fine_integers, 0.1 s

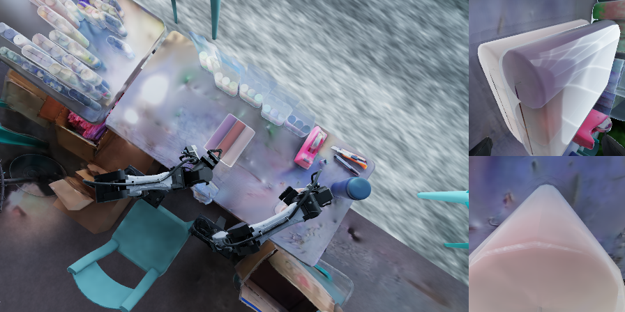R 321 -383 163, -1 1 -100, -15 -99 -1, 92. L 300 -4 100, 75 -11 -65, 64 -10 76, 92. Camera 228 -160 1422, 9 7 -99, 56 -83 0
32105,-38287,16285,-31196,2399,239,9162,29956,-397,10025,18162,15533,7285,9180

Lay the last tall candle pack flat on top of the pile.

32128,-38292,16312,-31197,2399,222,5170,30088,-430,10218,18096,15524,7335,9177
